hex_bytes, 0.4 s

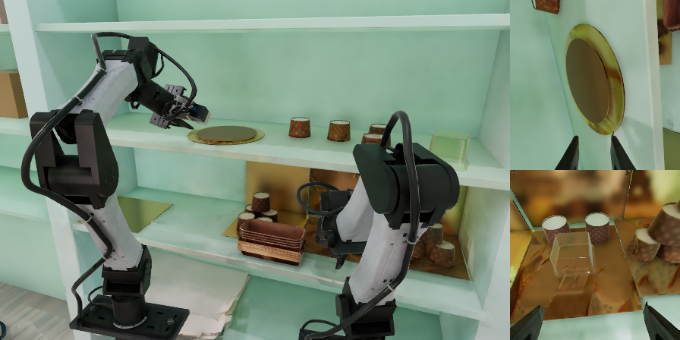R 238 471 806, 38 45 81, 90 3 -44, 91. L -158 186 878, 51 56 65, -35 83 -44, 27. Camera 553, 0 34 94, 100 0 0

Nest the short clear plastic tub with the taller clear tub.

8507059BC8638087A8012800800800800800800B45
